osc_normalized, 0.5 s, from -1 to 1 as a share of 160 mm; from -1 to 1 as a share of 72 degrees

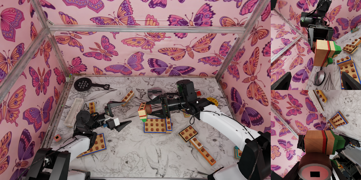R 288 -3 259, 2 95 -32, -56 -26 -79, 51. L 266 105 255, 28 -95 11, -65 -27 -71, 90. Camera -116 71 879, 64 -1 -77, 0 -100 1

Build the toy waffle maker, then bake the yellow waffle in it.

[0.000, 0.001, -0.001, -0.003, 0.000, -0.002, 0.23, -0.041, -0.133, 0.016, 0.005, -0.034, -0.021, -0.90]
